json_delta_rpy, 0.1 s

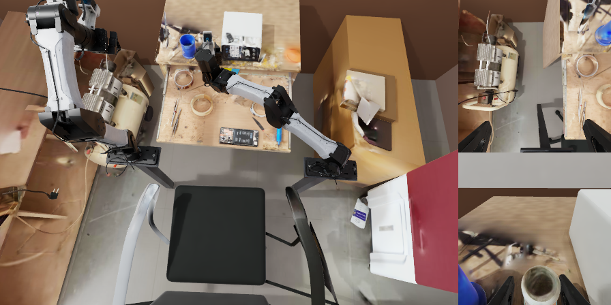R 482 130 114, 98 12 -17, 12 -99 -1, 47. L 277 445 313, 45 1 -89, 0 -100 -1, 95. Camera -267 4 985, 30 1 -95, 7 -100 1

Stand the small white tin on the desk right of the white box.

{"right": {"position": {"x": -0.1, "y": 0.0, "z": 0.4}}}
